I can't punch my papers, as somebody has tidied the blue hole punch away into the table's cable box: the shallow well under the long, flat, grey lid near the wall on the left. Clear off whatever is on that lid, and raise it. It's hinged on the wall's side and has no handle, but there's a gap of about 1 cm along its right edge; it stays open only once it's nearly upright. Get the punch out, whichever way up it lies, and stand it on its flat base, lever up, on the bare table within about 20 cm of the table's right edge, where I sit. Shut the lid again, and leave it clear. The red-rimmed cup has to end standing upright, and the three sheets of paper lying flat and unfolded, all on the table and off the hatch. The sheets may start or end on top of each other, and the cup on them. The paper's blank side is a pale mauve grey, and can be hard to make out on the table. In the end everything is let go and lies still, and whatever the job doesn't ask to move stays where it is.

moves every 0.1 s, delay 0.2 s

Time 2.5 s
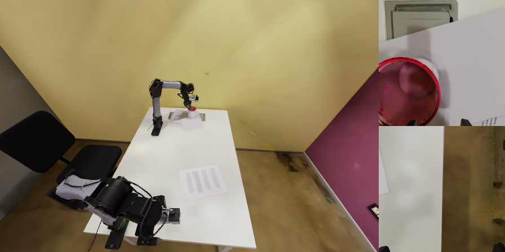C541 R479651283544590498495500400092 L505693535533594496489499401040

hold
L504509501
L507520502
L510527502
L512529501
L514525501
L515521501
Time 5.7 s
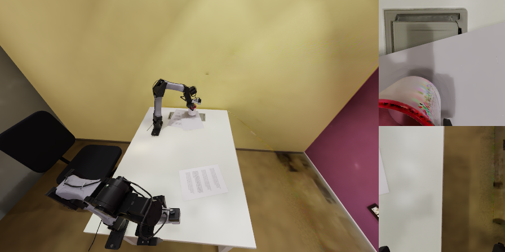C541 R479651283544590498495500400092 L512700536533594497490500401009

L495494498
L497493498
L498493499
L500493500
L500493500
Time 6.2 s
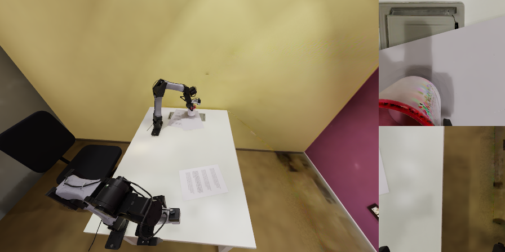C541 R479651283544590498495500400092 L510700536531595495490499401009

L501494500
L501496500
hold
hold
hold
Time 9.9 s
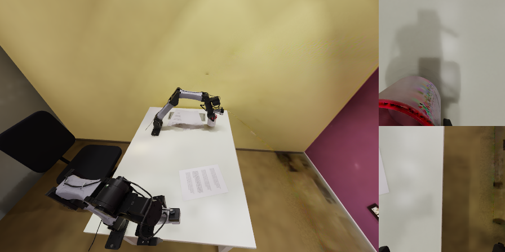C541 R479651283544590498495500400092 L558698491535594494488499401009

L504533502502499503500
L505531502502499503500
L504531502502499503500
L504531501502499503500
L503529501501499503500
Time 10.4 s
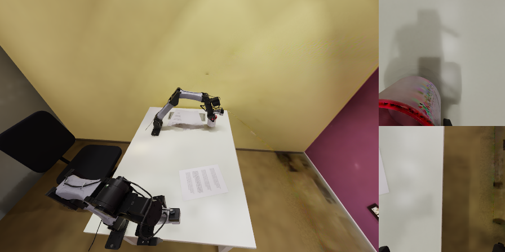C541 R479651283544590498495500400092 L559700491535594495488499401009

L501519500
L502507500
L502497500
L500498500
hold
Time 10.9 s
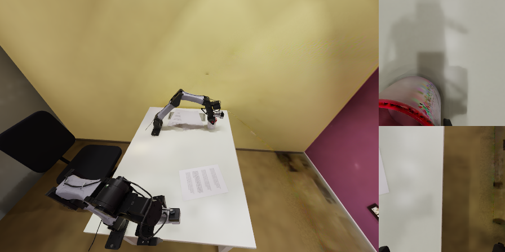C541 R479651283544590498495500400092 L559708491532595496489500401009

hold
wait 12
L499499500500500500527
L499499500500500500527
L499499500500500500516
hold
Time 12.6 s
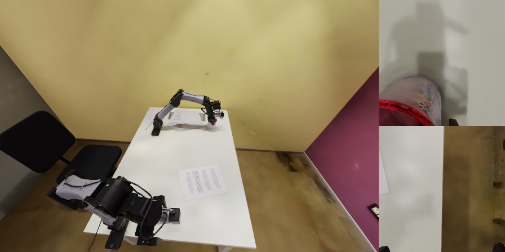C541 R479651283544590498495500400092 L559708491532595496489500401035

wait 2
L497484501
L494471501
L490455501
L489438502
L478436508502508499507
L464443515503516500507
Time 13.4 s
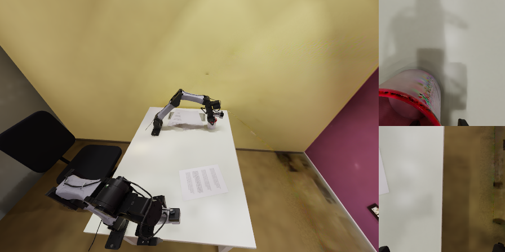C541 R479651283544590498495500400092 L557704491530595496489499401035

L448465522505526504513
L438486530506533507510
L436502531506538509514
L438508527505542509510
L441509521505544507513
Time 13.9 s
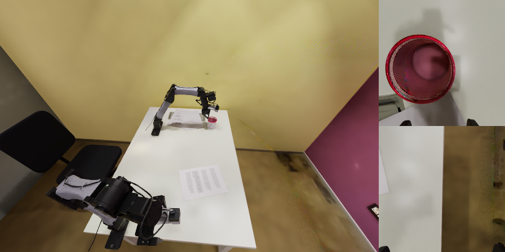C541 R479651283544590498495500400092 L541691500526596497465507407055

L442507519504545506508
L444507518504545505511
L447509518503545505507
L447513518503545505510
L447515518504545505507
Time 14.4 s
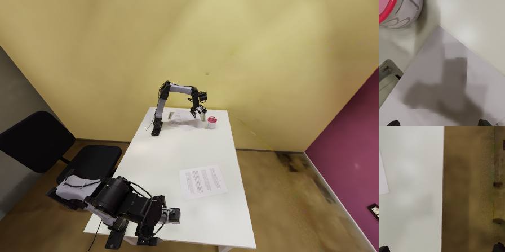C541 R479651283544590498495500400092 L517698510512599496424506435074

L448516519505545504510
L451516522506544503507
L460524521506539502507
L468532520505533502500
L482535514504524501500
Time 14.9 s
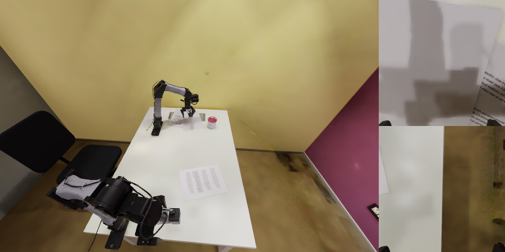C541 R479651283544590498495500400092 L495707517500600497402500479088

L494533511503516499500
L502523509502509497500
L503519507501505498500
L501513506
L498510504
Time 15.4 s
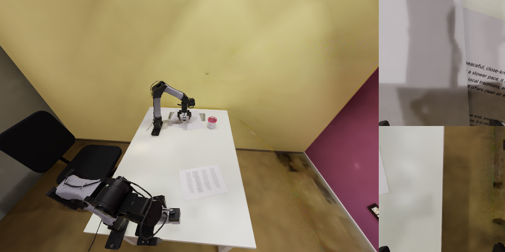C541 R479651283544590498495500400092 L491718519501600501400501499090

L495509503499501503500
L493508502499501504500
L492508502499501505500
L493507502499501505500
L493506501498500504500
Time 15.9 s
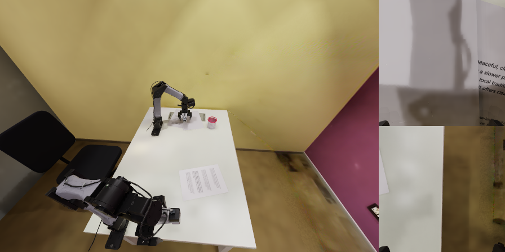C541 R479651283544590498495500400092 L492719520503600502400503500090

L495503501
L496501500
L497500498
L498500497
L498500498
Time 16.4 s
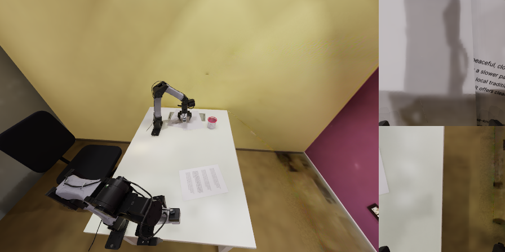C541 R479651283544590498495500400092 L491720521501600501400501500090

L498500497
L498499498
L498499498
L499499498
hold
hold
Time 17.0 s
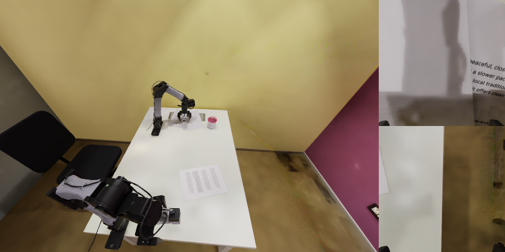C541 R479651283544590498495500400092 L490720521499600501400499500090

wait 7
L501502499
L501507500
L501510500
L501514499
L502518500
L503518500
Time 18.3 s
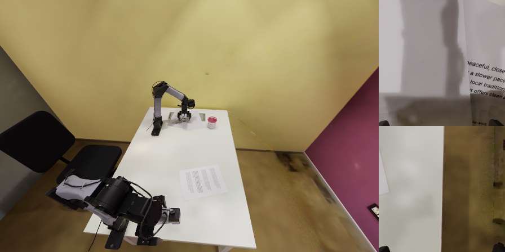C541 R479651283544590498495500400092 L490722520497600500400497500090

L505514501501501497500
L505510501501501497500
L505510501501501497500
L505510501501500497500
L505510501501500497500
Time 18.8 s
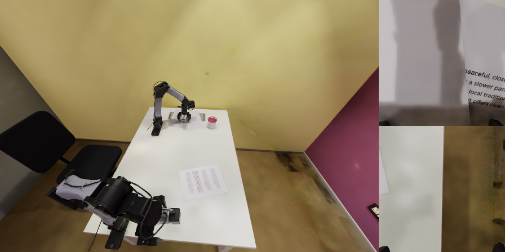C541 R479651283544590498495500400092 L489724520497600499400497500090

L505510501501500497500
L504508501
L503507500
L503506500
L503505500
L504505501
L505504501
L505503501501501497500
L505502501501501497500
L505502501
L505501501501500497500
L505501492501500497500
L504500483
L503500469
L501500457
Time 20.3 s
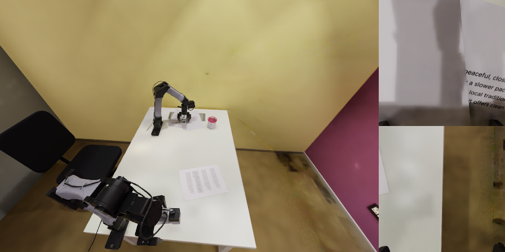C541 R479651283544590498495500400092 L490724520497600500400497499090

L499499465
L497499465
L497499464500497499500
L497499468
L496500464
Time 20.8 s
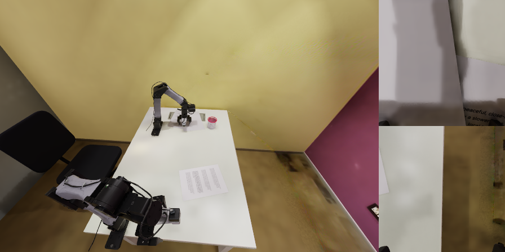C541 R479651283544590498495500400092 L490724506499600501400499502090

L496499462499497499500
L496499468499497499500
L496499464
L495500462499496499500
L496500466499497498500
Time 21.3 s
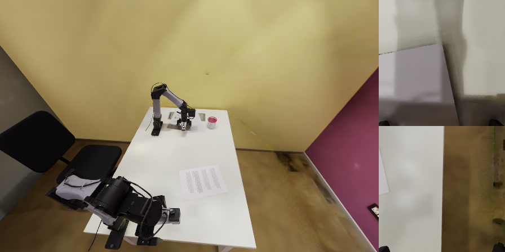C541 R479651283544590498495500400092 L490724492498600502400498502090

L495500464499498499500
L496500462498497499500
L497501467498498499500
L498501463498497499500
L500502460498496499500
